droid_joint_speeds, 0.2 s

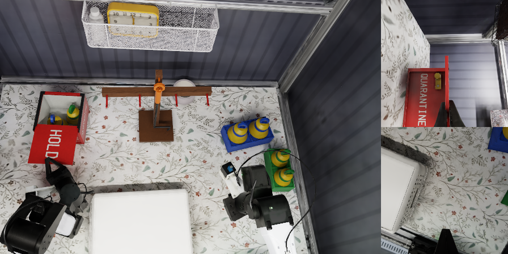R joints 7 65 71 -77 -5 -15, 222 -255 219, 30 15 -94, 41 -91 -1, 0. L joints -20 114 26 86 -54 -90, 389 306 106, 82 57 -4, 5 0 100, 5. Camera 2 -2 1205, 42 -13 -90, -6 -99 12

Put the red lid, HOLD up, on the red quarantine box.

[0.00, 0.00, 0.00, 0.00, 0.00, 0.00, 1.00, 0.01, 0.04, 0.09, -0.03, 0.01, 0.05, 0.97]
